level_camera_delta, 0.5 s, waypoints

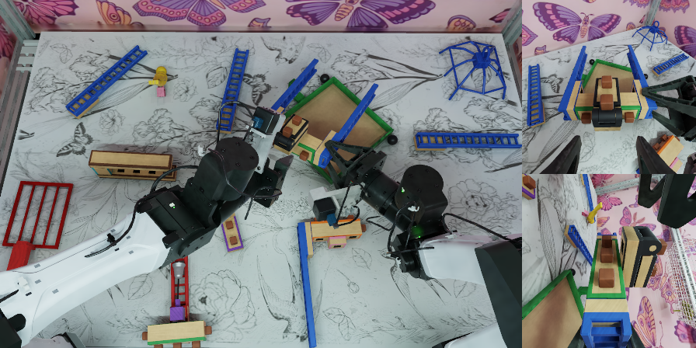R 121 726 358, -68 15 72, 3 -97 23, 31. L 19 673 331, 51 50 70, 83 -8 -55, 53. Camera 866, 0 92 40, 100 0 0

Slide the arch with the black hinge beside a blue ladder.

R500500500500500500469 L500490507504495496501
